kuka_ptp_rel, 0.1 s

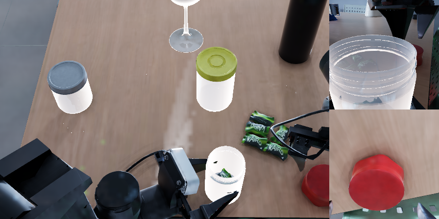R joints 13 111 86 -67 -3 31, 338 -219 57, -7 3 -100, -31 -95 -1, 86. L joints -37 130 43 86 29 3, 334 -41 43, 43 -90 -3, -90 -43 -2, 63. Camera -1 5 705, 58 6 -81, 4 -100 -5

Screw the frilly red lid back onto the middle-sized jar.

R: PTP_REL {A1 0.03, A2 0.16, A3 -1.00, A4 1.27, A5 -0.03, A6 -0.06}
R: GRIP(86.8)
L: PTP_REL {A1 0.00, A2 -0.14, A3 -0.03, A4 -0.11, A5 0.00, A6 0.00}
L: GRIP(22.5)
